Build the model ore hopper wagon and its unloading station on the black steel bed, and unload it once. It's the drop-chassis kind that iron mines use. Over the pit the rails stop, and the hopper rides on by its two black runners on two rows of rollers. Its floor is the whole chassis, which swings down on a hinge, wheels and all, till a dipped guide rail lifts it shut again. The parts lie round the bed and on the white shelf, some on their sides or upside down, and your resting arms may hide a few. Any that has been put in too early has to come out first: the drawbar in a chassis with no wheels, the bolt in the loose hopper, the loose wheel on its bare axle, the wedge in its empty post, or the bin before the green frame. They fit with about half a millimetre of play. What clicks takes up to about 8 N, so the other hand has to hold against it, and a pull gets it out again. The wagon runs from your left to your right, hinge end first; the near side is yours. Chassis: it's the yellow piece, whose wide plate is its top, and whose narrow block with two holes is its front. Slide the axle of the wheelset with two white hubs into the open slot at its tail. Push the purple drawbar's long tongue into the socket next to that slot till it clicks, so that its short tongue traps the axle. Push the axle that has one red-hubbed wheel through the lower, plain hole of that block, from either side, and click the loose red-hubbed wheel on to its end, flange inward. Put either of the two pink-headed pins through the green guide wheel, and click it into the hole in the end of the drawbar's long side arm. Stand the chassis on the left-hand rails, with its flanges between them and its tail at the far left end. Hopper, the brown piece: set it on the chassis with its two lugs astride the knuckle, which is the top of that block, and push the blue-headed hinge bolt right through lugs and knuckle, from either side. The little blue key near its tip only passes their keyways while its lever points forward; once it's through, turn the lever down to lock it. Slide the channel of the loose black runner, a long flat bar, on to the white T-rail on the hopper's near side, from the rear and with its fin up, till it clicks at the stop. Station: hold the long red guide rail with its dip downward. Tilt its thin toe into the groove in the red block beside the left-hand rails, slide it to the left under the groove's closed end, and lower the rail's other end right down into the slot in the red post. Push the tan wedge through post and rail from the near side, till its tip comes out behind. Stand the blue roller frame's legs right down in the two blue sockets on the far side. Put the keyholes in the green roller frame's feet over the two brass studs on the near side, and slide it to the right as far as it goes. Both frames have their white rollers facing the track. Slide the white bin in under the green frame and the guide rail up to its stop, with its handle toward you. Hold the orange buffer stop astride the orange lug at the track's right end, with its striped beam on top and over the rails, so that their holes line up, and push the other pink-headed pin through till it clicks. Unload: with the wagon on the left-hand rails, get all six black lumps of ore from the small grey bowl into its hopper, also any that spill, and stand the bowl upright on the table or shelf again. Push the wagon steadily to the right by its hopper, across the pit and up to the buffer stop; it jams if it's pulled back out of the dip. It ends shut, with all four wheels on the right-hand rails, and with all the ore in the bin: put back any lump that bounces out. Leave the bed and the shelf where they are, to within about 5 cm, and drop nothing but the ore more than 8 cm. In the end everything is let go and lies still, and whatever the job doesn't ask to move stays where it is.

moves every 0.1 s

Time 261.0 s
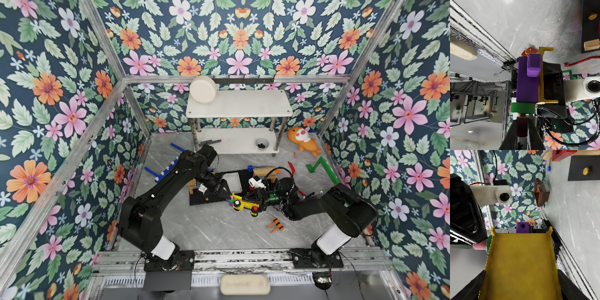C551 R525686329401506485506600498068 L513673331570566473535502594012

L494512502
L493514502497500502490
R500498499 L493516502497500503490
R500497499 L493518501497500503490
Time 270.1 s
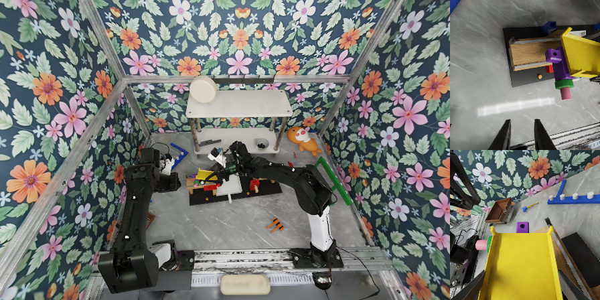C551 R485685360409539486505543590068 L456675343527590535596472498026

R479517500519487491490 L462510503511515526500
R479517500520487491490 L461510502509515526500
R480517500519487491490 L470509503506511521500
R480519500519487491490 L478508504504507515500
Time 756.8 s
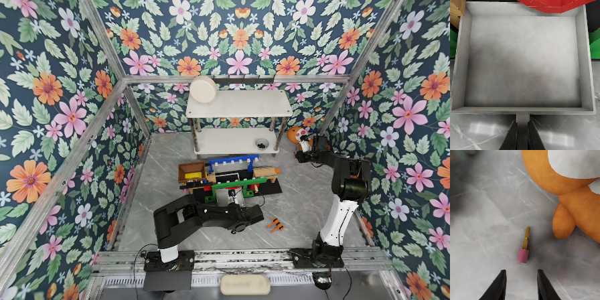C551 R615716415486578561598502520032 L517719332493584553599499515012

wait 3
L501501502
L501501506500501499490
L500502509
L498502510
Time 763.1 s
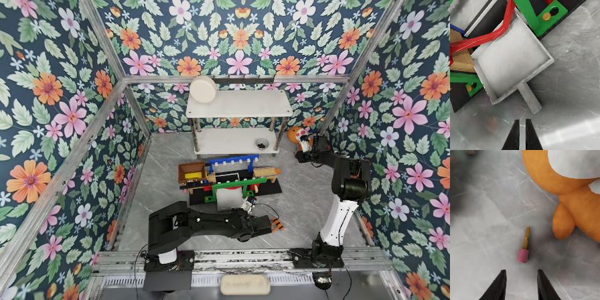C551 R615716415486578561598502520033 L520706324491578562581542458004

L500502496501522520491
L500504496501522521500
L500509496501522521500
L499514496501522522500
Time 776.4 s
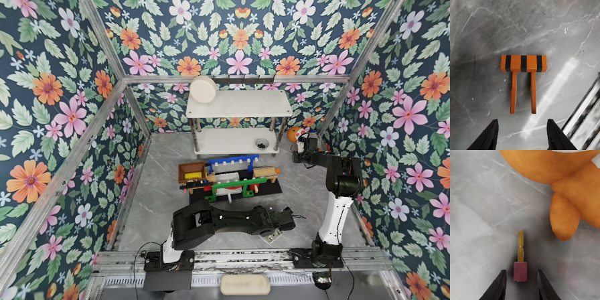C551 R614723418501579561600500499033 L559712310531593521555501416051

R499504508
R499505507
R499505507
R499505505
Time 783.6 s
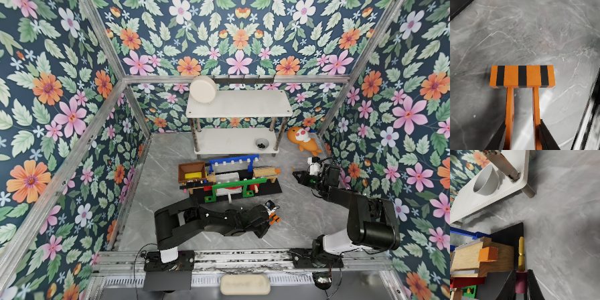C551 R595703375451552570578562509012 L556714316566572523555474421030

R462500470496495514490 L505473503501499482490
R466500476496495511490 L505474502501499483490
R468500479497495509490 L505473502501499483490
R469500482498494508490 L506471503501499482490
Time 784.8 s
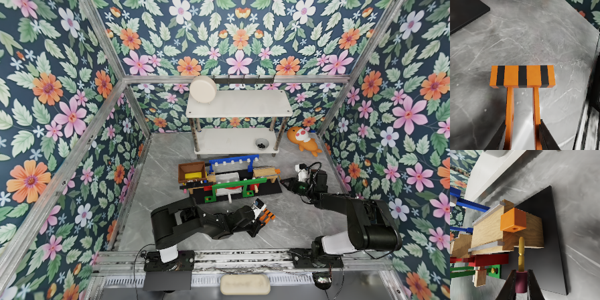C551 R578707367439552560569572507012 L551714318578558525553462424030

R499494502503499500490 L506468503502500480490
R499495501 L505469502502500481490
R499496501 L505471502502500482490
R499496500 L504472502502500482490
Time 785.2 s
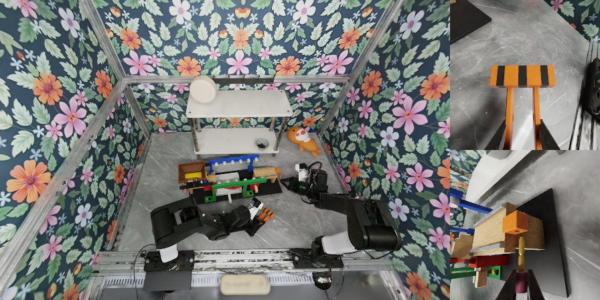C551 R578707367439552560569572508012 L550712319582551526551457425030

R499497500 L503474502502500483490
R499497500 L502477501502500483490
L502479501502500484490
L502479501502500484490
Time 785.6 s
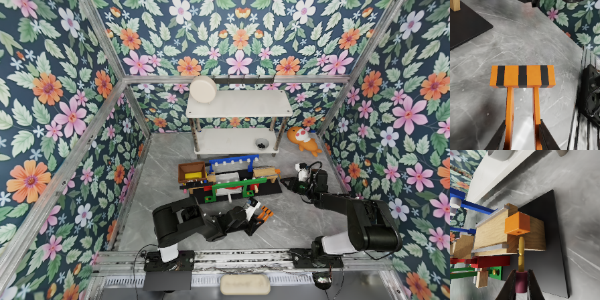C551 R578706368439551560569572509012 L549711320585545528549454426030

L502481501501500487490
L501483500501500489490
L501486499501501491490
L499490498500501493490
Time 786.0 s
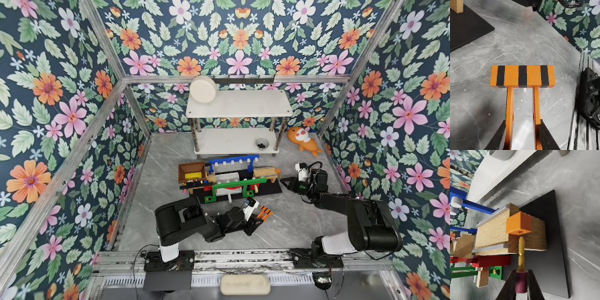C551 R578706368438551560569572509012 L548712320586543528548452427030

L499492498500501494490
L499492498500500494490
L500491498501501494490
L501489499501501493490
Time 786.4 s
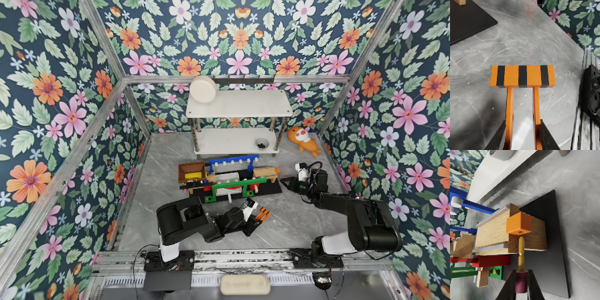C551 R578706368438551560569572510012 L547714320585545528549452428030

L502486499501501493490
L503485499502501492490
L503484499502501492490
L503484499502501492490
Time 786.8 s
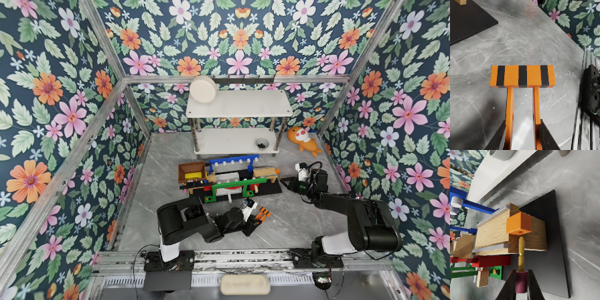C551 R578706368438551560569572510012 L547714320585544528549451428030

L503485499501501493490
L503487500501501494490
L503489501501500495490
L502492501501500497490
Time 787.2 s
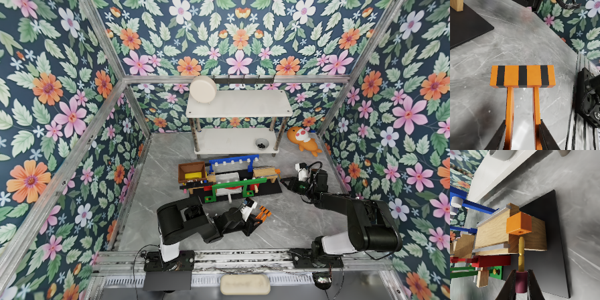C551 R578706368438551560569572510012 L547711320588540528546449427030

L501495500
L500497500
L500498500
L500498500
L500498500
hold
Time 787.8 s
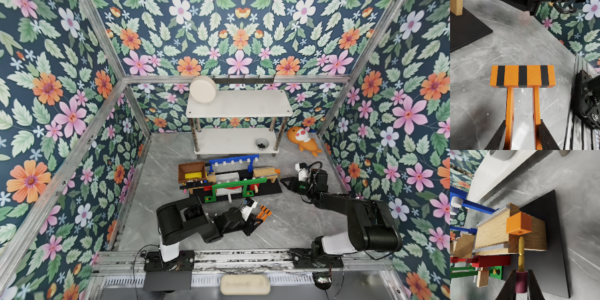C551 R578706368438551560569572510012 L548710320588538528545449427030

hold
hold
hold
hold
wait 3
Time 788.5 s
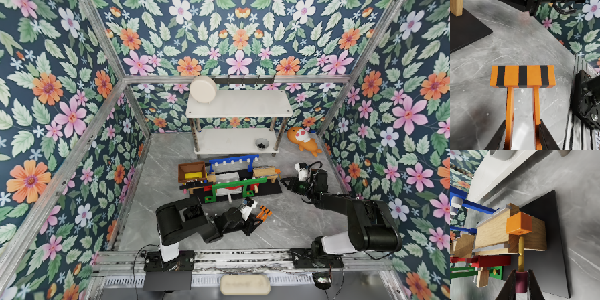C551 R578706368438551560569572510012 L548710320588538528545449427030

hold
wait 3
R500500502
R500500504
R500500504
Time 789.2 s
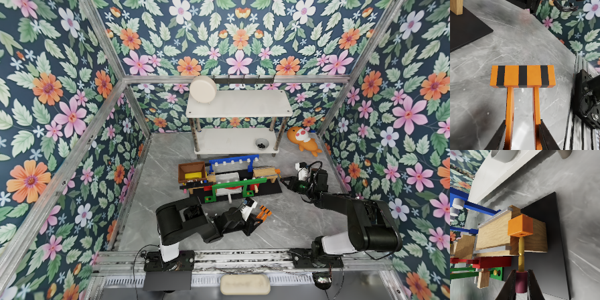C551 R578705368438550561569572510012 L548710320588539528546449427030

R500502502
R500505501
R500505501
R499505502
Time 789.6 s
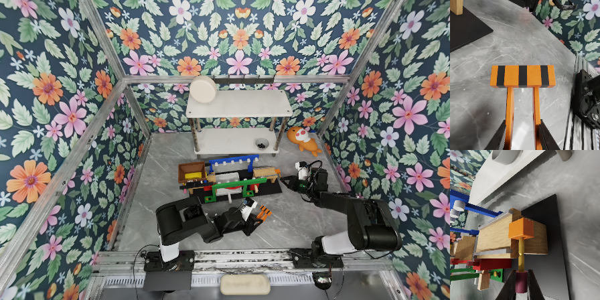C551 R578705369438550561569572510012 L548710320588539528546449427030

R499504503
R499502504
R500502504
R500501505
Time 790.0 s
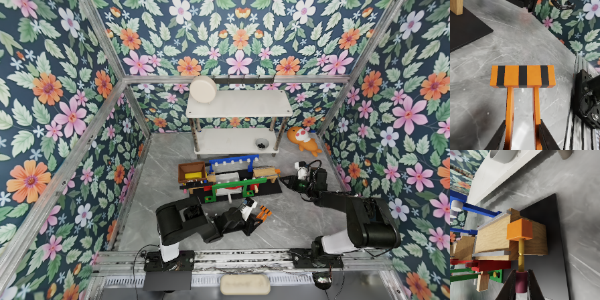C551 R578706369438551560569572510012 L548710320588539528546449427030

R500501506
R499500507
R499500507
R499500507
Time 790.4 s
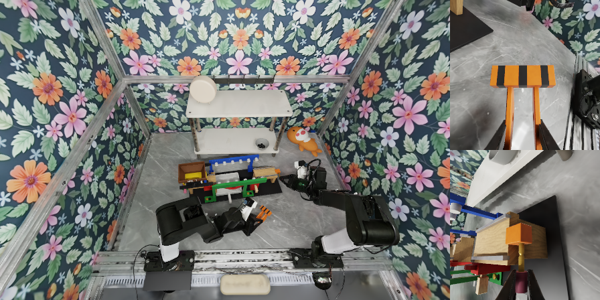C551 R578706371438551560569572510012 L548710320588539528546449427030

R499500507
R499500507
R499500507
R499500506
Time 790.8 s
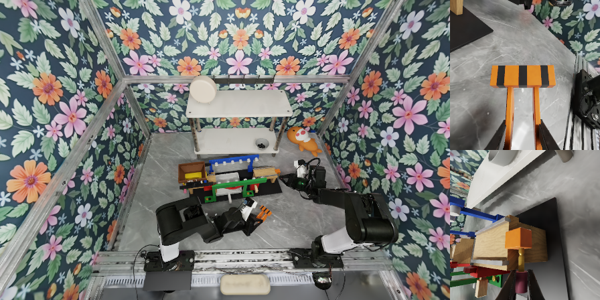C551 R578706372438551560569572510012 L548710320588539528546449427030

R499500505
R499500504
R499500504
R499500504
R499500503
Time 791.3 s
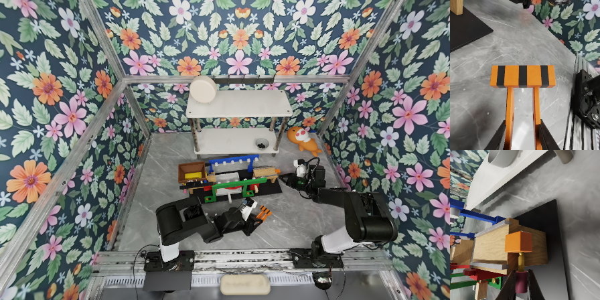C551 R577706373438551560569572509012 L548710320588539528546449427030

hold
hold
hold
hold
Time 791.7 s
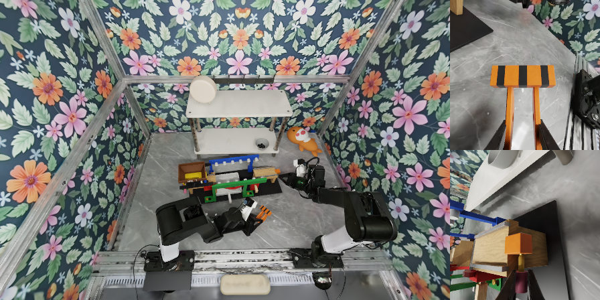C551 R577706373439551560569572509012 L548710320588539528546449427030

R500500499500499500514
R500500499500499500508
R502501493498498501506
R505502486495498501500
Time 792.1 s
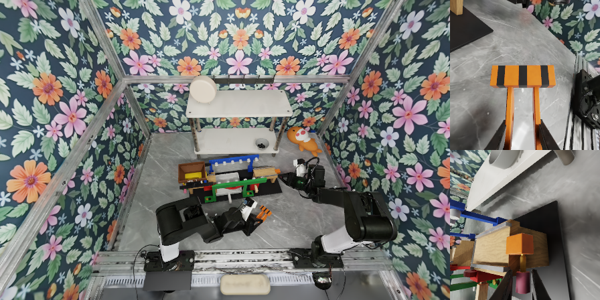C551 R577706373438551560568572510020 L548710320588539528546449427030

R506502480493497501500
R506502475492496502500
R515490480498499500500
R522482485503502499500
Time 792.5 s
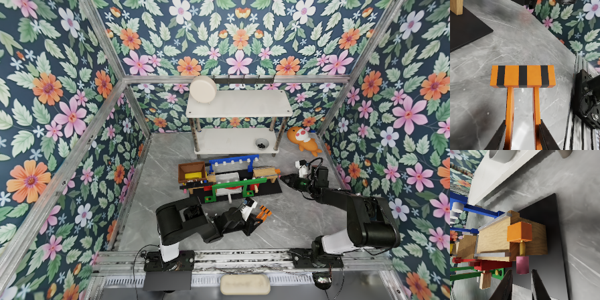C551 R580704370437551558568573509020 L548710320588539528546449427030

R518485488503502499500
R509495489
R501506488496499501500
R500509488495499501500
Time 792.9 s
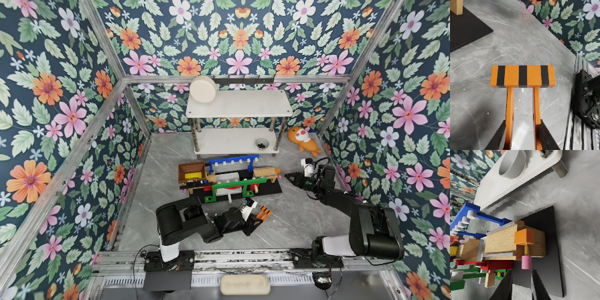C551 R583699370439549562569572512020 L548710320588539528546449427030

R501508489495499501500
R501508489496499501500
R501507490496500500500
R501505492
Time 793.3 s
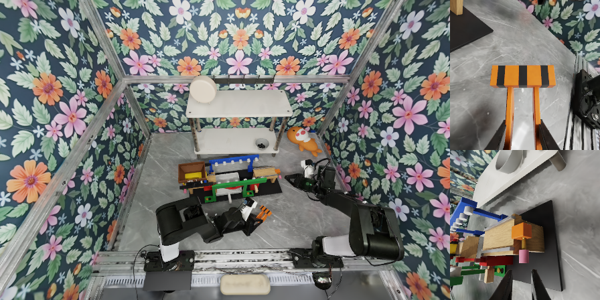C551 R583700368438550560568572510020 L548710320588539528546449427030

R500503495
R500501498
hold
hold
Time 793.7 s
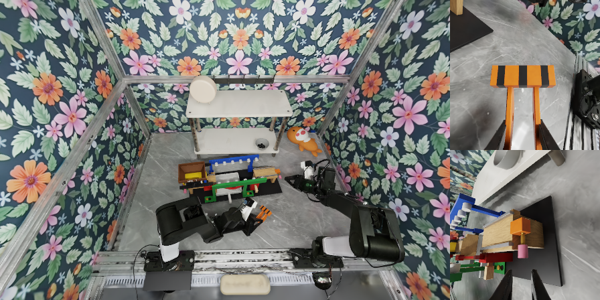C551 R583701367438551560568572509020 L548710320588539528546449427030

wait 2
R495502491495497502500
R489504480489494504500
R484504469483491506500
R481503463479489508500
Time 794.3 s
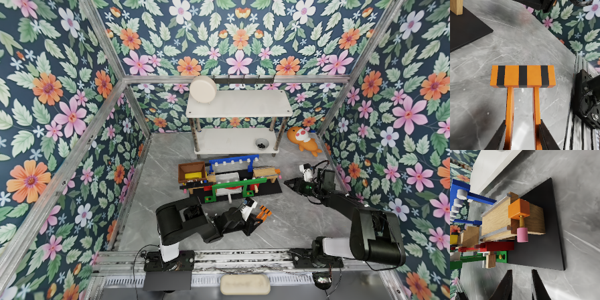C551 R581703361435555551566575504020 L548710320588539528546449427030

R480499460477488509500
R479497457476487510500
R479494459478487509500
R480492461480488509500
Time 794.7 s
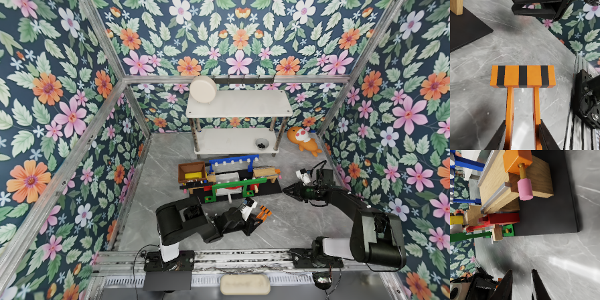C551 R577703350427560532561579494020 L548710320588539528546449427030

R480489464481488509500
R480488464481488509500
R479487464480487510500
R479488463479487510500
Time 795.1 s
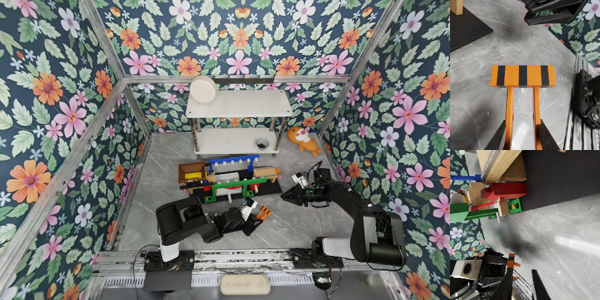C551 R573700341421559515558581488020 L548710320588539528546449427030

R479488463478487510500
R480488465479488510500
R484488471482491509500
R486489475484492508500
